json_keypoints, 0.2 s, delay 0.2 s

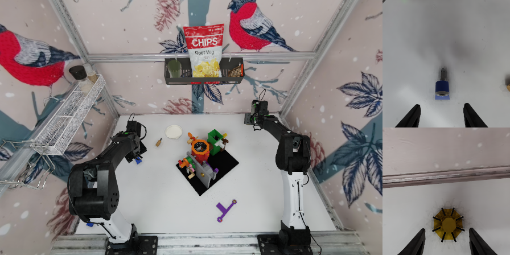R 651 -320 54, 71 -7 -70, -10 -100 -1, 55. L 384 358 78, 29 26 -92, 68 -73 1, 53. Camera -51 62 798, 65 0 -76, -1 -100 -1
{"right": {"points": [565.5, -312.4, 138.0, 654.7, -282.9, 54.5, 647.5, -357.6, 54.1]}, "left": {"points": [349.1, 326.9, 188.6, 408.9, 331.7, 78.4, 359.3, 384.8, 77.8]}}

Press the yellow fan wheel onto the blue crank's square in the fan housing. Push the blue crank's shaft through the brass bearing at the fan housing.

{"right": {"points": [573.7, -313.8, 127.3, 661.5, -282.3, 42.8, 655.2, -358.0, 42.3]}, "left": {"points": [354.6, 330.7, 162.7, 412.8, 334.9, 51.7, 363.1, 388.6, 51.7]}}
